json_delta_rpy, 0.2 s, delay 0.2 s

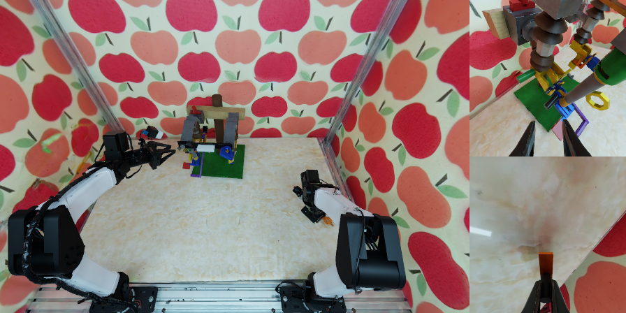R 273 -397 50, 11 -48 -87, 53 -71 46, 12. L 451 197 237, 61 -71 -34, -77 -64 -5, 30. Camera -59 -56 798, 65 0 -76, 0 -100 0

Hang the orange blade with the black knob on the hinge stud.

{"right": {"position": {"x": 16.6, "y": 19.6, "z": 2.1}, "rotation": {"roll": -1.6, "pitch": -5.8, "yaw": 0.1}, "grip": 0.00}, "left": {"position": {"x": 8.3, "y": 6.8, "z": -1.8}, "rotation": {"roll": -0.8, "pitch": -3.3, "yaw": -3.7}, "grip": 0.30}}
